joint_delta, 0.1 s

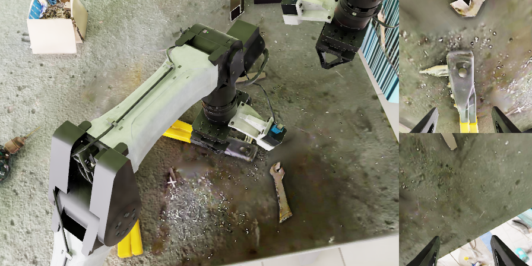R joints 6 125 114 -73 -7 -49, 444 -241 121, 9 14 -99, 82 -57 0, 63. L joints -43 142 129 -78 0 84, 347 -12 58, -2 2 -100, -80 60 2, 66. Camera 3 -3 718, 48 5 -88, -15 -98 -14

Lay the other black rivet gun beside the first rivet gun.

R500500500500500500501 L508506499513500482501
